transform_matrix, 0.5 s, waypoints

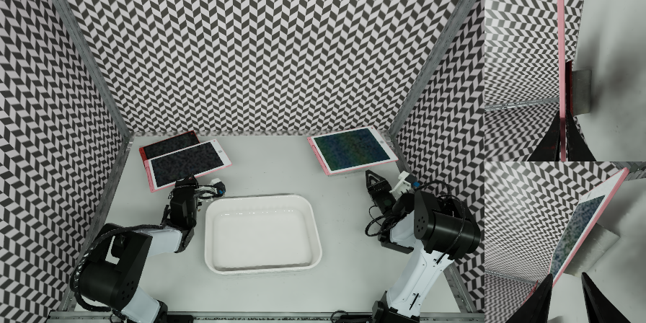R 443 -373 104, 98 18 -5, 4 -47 -88, 39. L 418 237 140, 97 10 -24, -23 -8 -97, 6. Camera -111 49 882, 63 2 -78, 1 -100 -2
right matrix: 0.183 0.041 0.982 0.443 -0.861 -0.475 0.180 -0.373 0.474 -0.879 -0.051 0.104; gripper: 0.039
left matrix: 0.116 -0.230 0.966 0.418 -0.992 -0.083 0.099 0.237 0.057 -0.970 -0.238 0.140; gripper: 0.006

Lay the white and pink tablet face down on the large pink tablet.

right matrix: 0.181 0.044 0.982 0.443 -0.862 -0.474 0.180 -0.373 0.474 -0.879 -0.048 0.104; gripper: 0.038
left matrix: 0.027 -0.275 0.961 0.362 -0.996 -0.090 0.003 0.190 0.085 -0.957 -0.276 0.207; gripper: 0.000
